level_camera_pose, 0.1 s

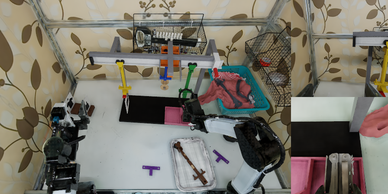R 234 819 536, 7 70 71, 99 0 -10, 35. L -277 502 372, -8 -20 98, 100 2 8, 68. Camera 881, -2 78 62, 100 2 0
R559705384507570571599500490035 L431626343492480598600502508068

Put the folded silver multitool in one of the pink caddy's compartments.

R558710382507570571600500491000
